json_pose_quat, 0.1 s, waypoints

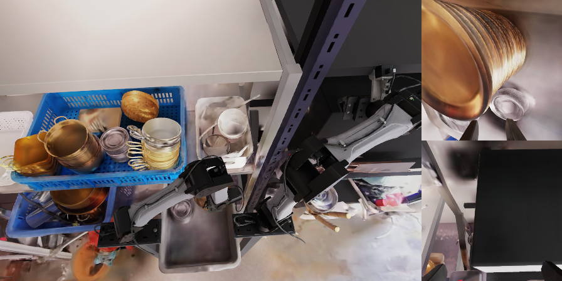R 270 -505 773, 84 -1 -54, -1 -100 1, 92. L 185 -61 201, 40 12 -91, -91 -7 -41, 28. Camera -175 -36 1307, 53 -3 -85, -7 -100 0
{"right": {"position": [0.270, -0.505, 0.773], "rotation": [0.006, 0.876, -0.003, 0.482], "gripper": 0.092}, "left": {"position": [0.185, -0.061, 0.201], "rotation": [0.183, -0.722, 0.659, -0.108], "gripper": 0.028}}

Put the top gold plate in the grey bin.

{"right": {"position": [0.270, -0.504, 0.773]}, "left": {"position": [0.191, -0.084, 0.217], "rotation": [0.159, -0.727, 0.654, -0.135]}}
